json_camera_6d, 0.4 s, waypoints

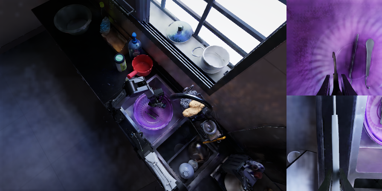R -15 347 959, -11 22 97, 73 -64 23, 14. L 112 91 1257, 26 50 82, -51 80 -33, 20. Camera 1101, 0 -34 -94
{"right": {"position": [-0.015, 0.347, 0.959], "rotation": [-0.670, -0.736, 0.090, 0.733, -0.639, 0.234], "gripper": 0.014}, "left": {"position": [0.112, 0.091, 1.257], "rotation": [0.822, 0.331, -0.464, -0.506, 0.798, -0.327], "gripper": 0.020}}

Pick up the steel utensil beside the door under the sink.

{"right": {"position": [-0.014, 0.346, 0.959], "rotation": [-0.667, -0.739, 0.092, 0.738, -0.638, 0.219], "gripper": 0.007}, "left": {"position": [0.115, 0.086, 1.248], "rotation": [0.823, 0.322, -0.468, -0.492, 0.816, -0.304], "gripper": 0.015}}
